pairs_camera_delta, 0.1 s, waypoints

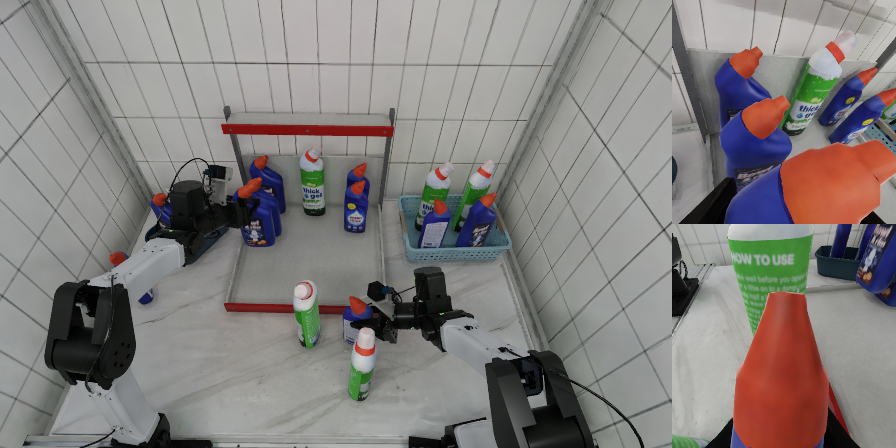R 48 208 835, -92 10 39, 19 -74 64, 40. L -228 -58 932, 48 -39 79, 88 13 -46, 63. Camera 900, 0 -65 -76

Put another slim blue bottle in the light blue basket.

R: position x=+0 y=-6 z=-8 rotation rx=+0.4 ry=+0.0 rz=+0.0 grip=-40 | L: position x=+6 y=+2 z=-5 rotation rx=+0.3 ry=+1.8 rz=+1.0 grip=-40
